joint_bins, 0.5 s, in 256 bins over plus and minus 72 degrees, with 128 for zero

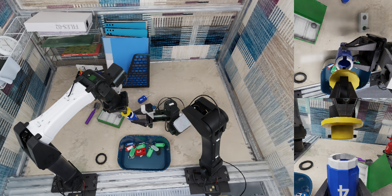R joints 33 110 33 78 -57 -6, 253 24 137, 0 100 0, 99 0 12, 40. L joints -42 93 99 -79 8 -45, 244 60 232, 12 -31 -95, 2 -95 31, 12. Camera -148 -19 889, 56 -3 -83, -6 -100 0

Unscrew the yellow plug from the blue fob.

128 128 128 128 128 128 0 140 121 117 126 127 146 0
